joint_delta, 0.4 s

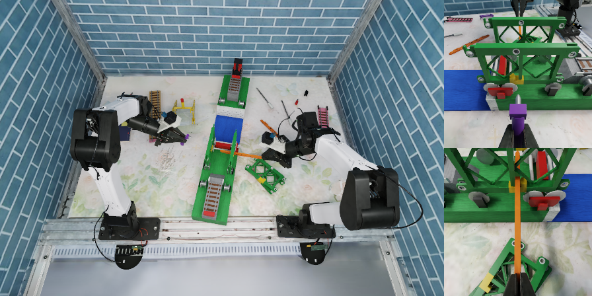R joints 4 75 43 -43 -44 -69, 232 -169 115, 12 71 -69, 98 -18 -2, 5. L joints -4 112 73 -67 67 107, 295 129 136, -17 -91 -38, -98 18 0, 9. Camera -171 13 890, 49 -3 -87, -1 -100 2

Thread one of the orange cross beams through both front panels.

R547493493567520586495 L500500500500500500491
